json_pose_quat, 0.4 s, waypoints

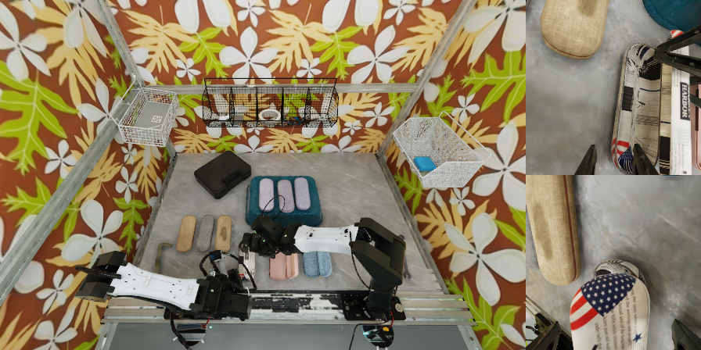R 188 118 47, 12 59 -80, 2 -80 -59, 91. L 101 178 56, 67 -14 -73, 19 -92 35, 29. Camera -117 63 864, 64 1 -77, 0 -100 -1
{"right": {"position": [0.188, 0.118, 0.047], "rotation": [0.313, -0.948, 0.008, -0.062], "gripper": 0.091}, "left": {"position": [0.101, 0.178, 0.056], "rotation": [0.131, 0.918, 0.152, 0.343], "gripper": 0.029}}

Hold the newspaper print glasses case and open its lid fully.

{"right": {"position": [0.188, 0.120, 0.048], "rotation": [0.249, -0.966, -0.002, -0.069], "gripper": 0.092}, "left": {"position": [0.111, 0.170, 0.044], "rotation": [0.120, 0.933, 0.095, 0.326], "gripper": 0.028}}
